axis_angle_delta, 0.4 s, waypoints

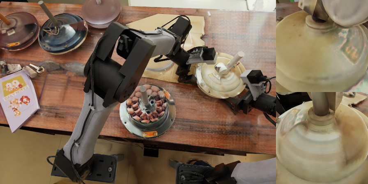R 311 -287 19, 58 62 -53, 74 -67 1, 92. L 368 -183 17, -26 -82 -51, -96 30 0, 92. Camera 66 4 575, 34 8 -94, 10 -99 -5

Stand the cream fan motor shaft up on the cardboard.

right position: 0.7 0.4 3.4; rotation: 0.50 -0.86 0.05 8.4
left position: -0.4 -1.1 2.9; rotation: -0.93 -0.12 -0.35 7.4
